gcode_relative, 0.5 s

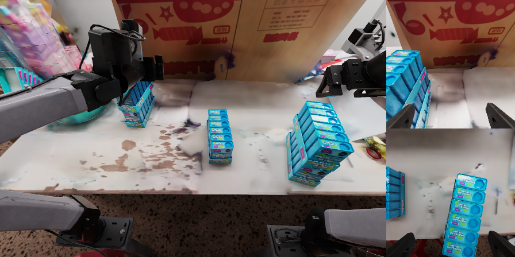R 277 -350 314, 49 0 -87, 0 -100 0, 92. L 415 174 329, 97 -8 -22, -8 -100 1, 91. Camera -81 -3 564, 67 5 -74, 5 -100 -3

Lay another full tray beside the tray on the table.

T2 G91 G1 X24.7 Y52.8 Z23.4 A-1.3 B-2.7 C-0.9 S92.0
